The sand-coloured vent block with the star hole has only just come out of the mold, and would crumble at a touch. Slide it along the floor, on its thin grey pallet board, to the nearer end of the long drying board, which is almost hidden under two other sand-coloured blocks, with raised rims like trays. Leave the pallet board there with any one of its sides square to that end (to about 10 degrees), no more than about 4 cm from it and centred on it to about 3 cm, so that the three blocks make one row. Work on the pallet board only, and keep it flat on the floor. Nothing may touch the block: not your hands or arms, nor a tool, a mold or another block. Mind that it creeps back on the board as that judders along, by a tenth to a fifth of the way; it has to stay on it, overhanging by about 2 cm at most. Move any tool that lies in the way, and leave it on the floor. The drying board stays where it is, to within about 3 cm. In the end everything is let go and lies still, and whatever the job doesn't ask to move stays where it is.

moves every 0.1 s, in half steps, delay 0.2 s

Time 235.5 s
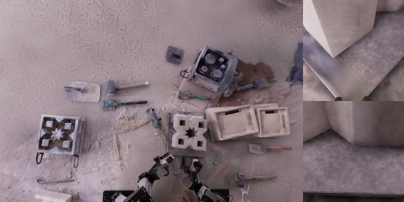C582 R589842196501550587600506495091 L552837202564553556566500425023

R490422595535526508500 L550490507501512491500
R489388615549534512500 L582454508504520477500
R491390614548532510500 L582456508505520479500
R490392612548530510500 L558472500503516484500
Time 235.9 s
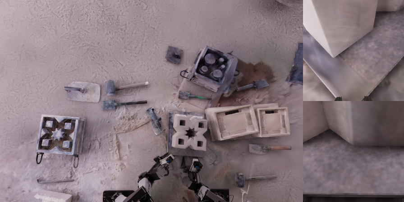C582 R589842196503551586600506493091 L553836202565552556565500424023

R492392612548530508500 L519508489497510497500
R492392612548530508500 L512512491497506499500
R492392612546530509500 L508514493
R492392612546530509500 L508514493
